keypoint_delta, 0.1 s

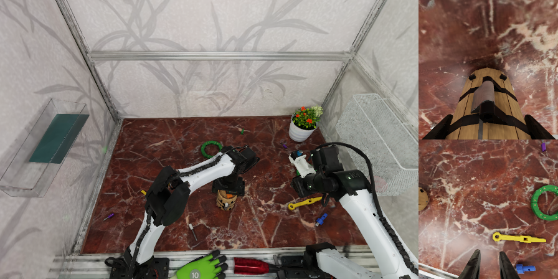R 320 702 363, -14 89 43, 93 -2 35, 21. L 77 810 378, -1 100 -2, 99 1 -13, 78. Camera 885, 0 78 63, 100 -1 0

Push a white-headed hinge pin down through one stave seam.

R500500500504500502496500498 L501493501497500502510502501
